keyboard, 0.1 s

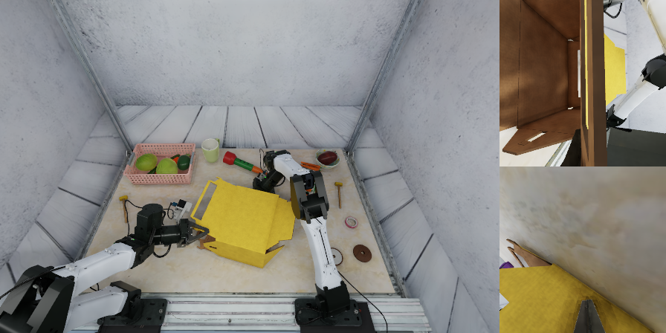R 19 847 554, -57 77 -28, 82 55 -15, 0. L -145 736 358, 91 33 25, 36 -93 -10, 2. Camera 875, 0 75 66, 100 -1 0

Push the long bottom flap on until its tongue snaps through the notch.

L> x2
